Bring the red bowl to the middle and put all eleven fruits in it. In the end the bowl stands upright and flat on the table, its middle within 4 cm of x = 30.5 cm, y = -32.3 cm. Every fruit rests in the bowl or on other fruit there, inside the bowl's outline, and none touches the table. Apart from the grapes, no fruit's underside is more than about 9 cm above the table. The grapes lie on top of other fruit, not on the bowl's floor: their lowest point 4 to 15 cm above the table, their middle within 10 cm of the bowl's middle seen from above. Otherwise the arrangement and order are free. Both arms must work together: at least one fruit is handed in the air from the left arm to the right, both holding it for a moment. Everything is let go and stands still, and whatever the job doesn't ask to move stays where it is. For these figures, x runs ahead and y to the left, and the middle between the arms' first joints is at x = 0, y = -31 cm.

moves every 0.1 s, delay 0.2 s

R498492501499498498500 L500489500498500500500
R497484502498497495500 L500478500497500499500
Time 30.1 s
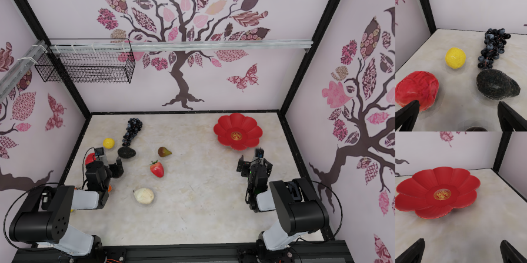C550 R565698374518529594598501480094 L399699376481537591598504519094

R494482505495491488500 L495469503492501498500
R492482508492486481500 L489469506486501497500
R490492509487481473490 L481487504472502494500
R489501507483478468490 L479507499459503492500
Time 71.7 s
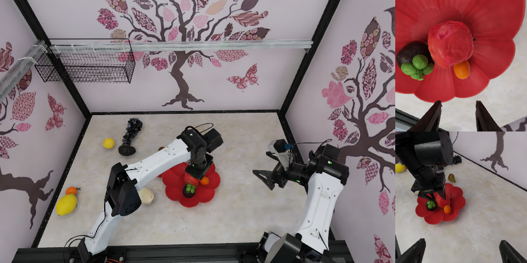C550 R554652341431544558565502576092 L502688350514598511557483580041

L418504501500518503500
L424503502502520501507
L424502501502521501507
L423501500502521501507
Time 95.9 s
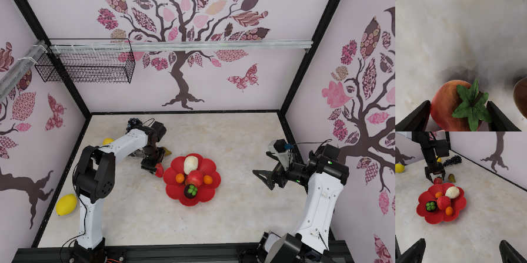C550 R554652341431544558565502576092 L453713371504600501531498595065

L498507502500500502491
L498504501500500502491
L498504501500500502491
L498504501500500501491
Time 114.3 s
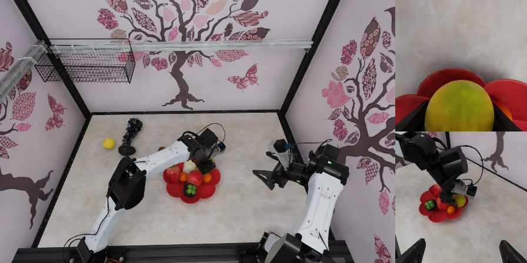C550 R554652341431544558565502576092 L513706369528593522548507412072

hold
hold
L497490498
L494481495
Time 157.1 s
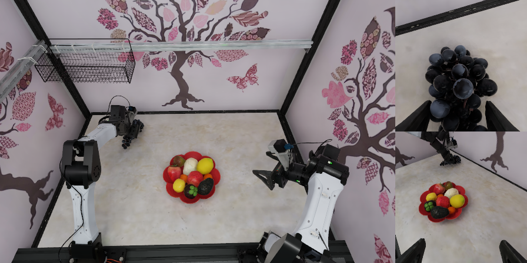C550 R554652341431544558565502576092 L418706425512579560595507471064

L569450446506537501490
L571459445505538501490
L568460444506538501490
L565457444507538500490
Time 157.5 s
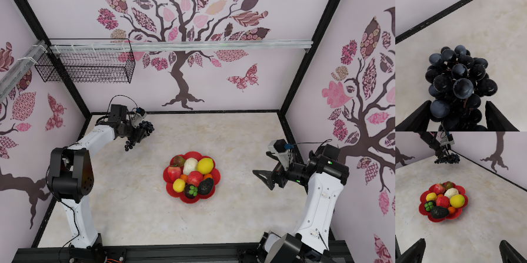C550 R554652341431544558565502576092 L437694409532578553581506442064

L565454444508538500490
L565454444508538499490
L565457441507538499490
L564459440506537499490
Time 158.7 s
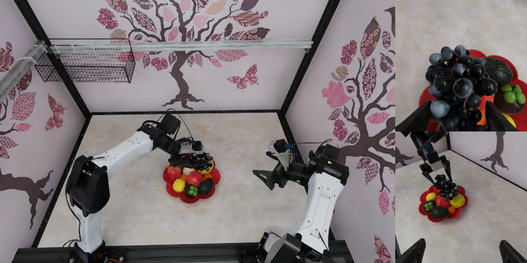C550 R554652341431544558565502576092 L500684360566575493480509402064

L496500500504503498490
L497489504505501498490
L496488503504500499490
L495488503503499500490
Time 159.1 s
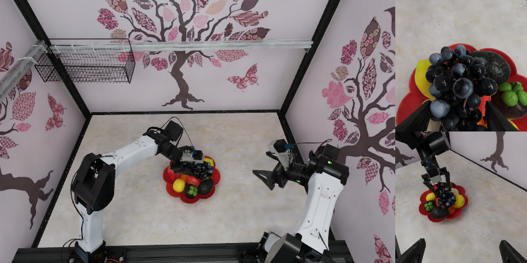C550 R554652341431544558565502576092 L500692357565575487473507404064

L495488502
L495488502
L495488502
L495489501
L496489501
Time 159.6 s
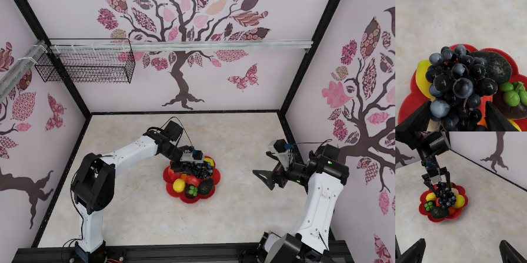C550 R554652341431544558565502576092 L500692357566574488473508404064

L497489500
L498490501
L500493501
L501496502
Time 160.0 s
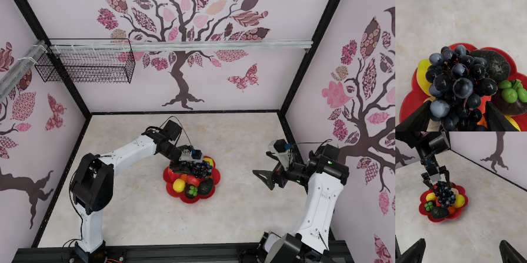C550 R554652341431544558565502576092 L499691357565575488473508404064

L501499502
L501499501
L502499501
L502499501
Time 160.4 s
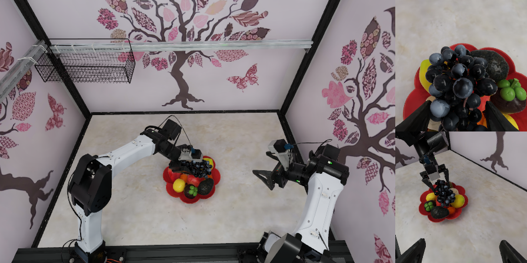C550 R554652341431544558565502576092 L498690357565575489473509404064

L502498501
L502499501
hold
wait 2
L501501500500501500520
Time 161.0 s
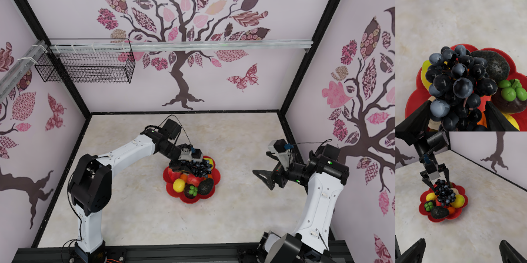C550 R554652341431544558565502576092 L498690357565575490474510404064

L501501500500501500520
L501501500500501500514
L500503499
L499504498
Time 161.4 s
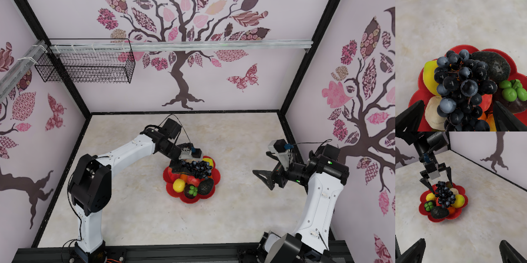C550 R554652341431544558565502576092 L499689358566575490473511404083

L499504498
L492497500499499500500
L485491501
L470475503498497500500
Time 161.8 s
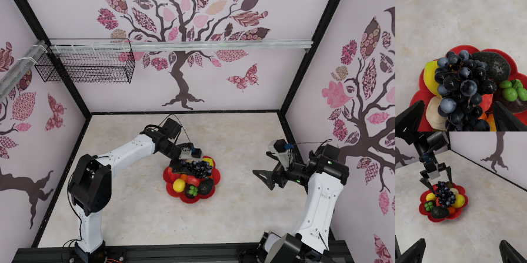C550 R554652341431544558565502576092 L499689358566575490473511404083

L459458503498496500500
L451448500499491499500
L449447493498487498500
L447463483494476499500
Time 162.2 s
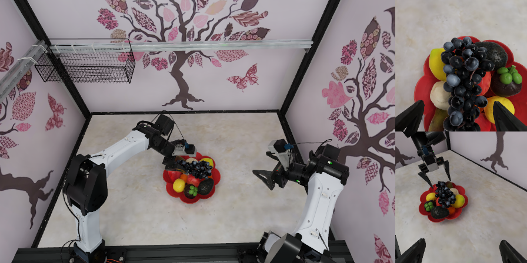C550 R554652341431544558565502576092 L490684361565576493477510403083

L445481477490467501500
L443494477487459502505
L443495485490454502505
L441494491492451502506
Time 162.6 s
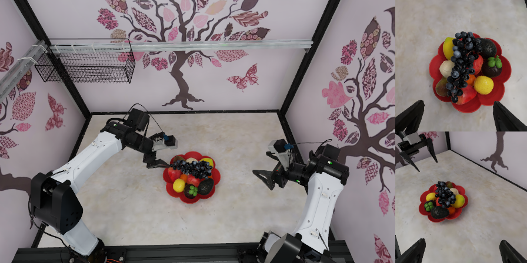C550 R554652341431544558565502576092 L473670356566575506500509400084

L440494493492450502500
L439494494492449502505
L438496492491449502500
L438502489490449502500
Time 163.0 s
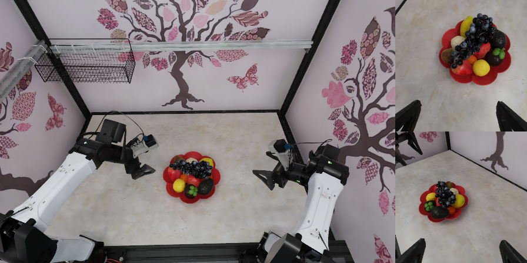C550 R554652341431544558565502576092 L456665351557577530543503410091

L439506487489450502500
L453518491489454502500
L466527494489458503500
L479527498491470502500
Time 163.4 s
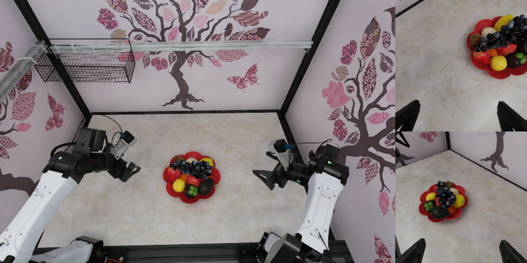C550 R554652341431544558565502576092 L439662348539579548578499438093

L486518500495480502500
L490509502498487502500
L493506502499492502500
L495506501500495501500
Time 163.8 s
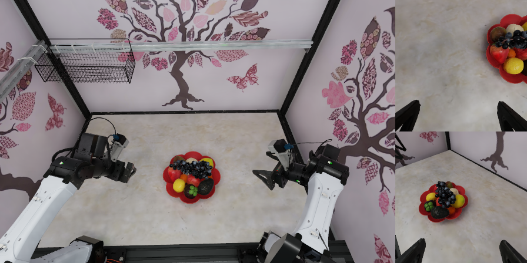C550 R554652341431544558565502576092 L433667347525583550592496461093

L496506501500496501500
L497505501500497501500
L498501502
L500499502
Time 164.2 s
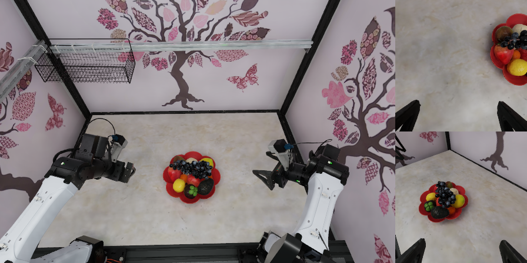C550 R554652341431544558565502576092 L432668347522584550594496465093

hold
hold
hold
hold
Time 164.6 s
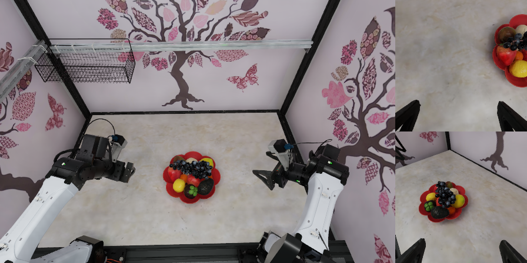C550 R554652341431544558565502576092 L432669347521584551594497467093

hold
hold
hold
hold
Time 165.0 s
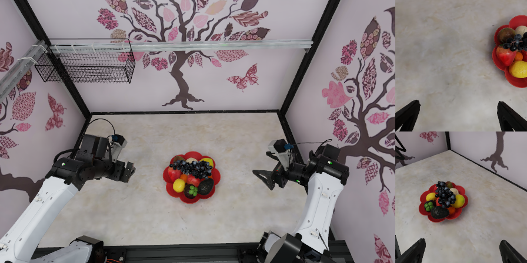C550 R554652341431544558565502576092 L432668348521583551594497467093

hold
hold
hold
hold
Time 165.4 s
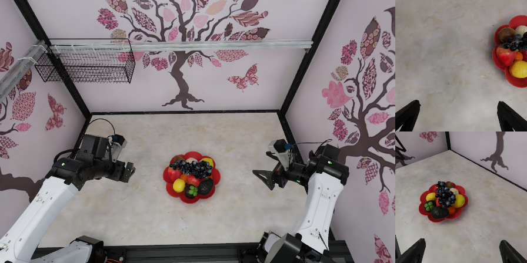C550 R554652341431544558565502576092 L432668348521583551594497466093

hold
hold
hold
hold
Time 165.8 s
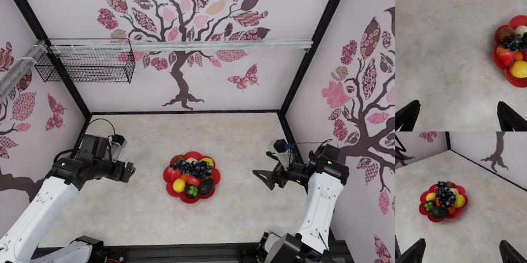C550 R554652341431544558565502576092 L432669348521583551594497466093

done
